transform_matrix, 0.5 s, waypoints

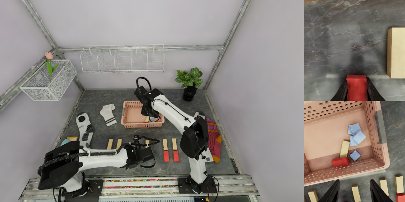R 362 -64 160, 29 -3 -96, -22 -97 -3, 50. L 164 26 15, 42 1 -91, 0 -100 -2, 29. Camera -50 -63 790, 64 -1 -77, -2 -100 0
right matrix: 0.930 -0.223 0.292 0.362 -0.223 -0.974 -0.035 -0.064 0.292 -0.033 -0.956 0.160; gripper: 0.050
left matrix: 0.909 0.001 0.418 0.164 -0.006 -1.000 0.014 0.026 0.418 -0.015 -0.908 0.015; gripper: 0.029

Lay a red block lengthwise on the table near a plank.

right matrix: 0.854 -0.432 0.290 0.401 -0.411 -0.902 -0.133 -0.003 0.319 -0.005 -0.948 0.101
left matrix: 0.910 -0.001 0.415 0.163 -0.006 -1.000 0.010 0.025 0.415 -0.011 -0.910 0.015; gripper: 0.000
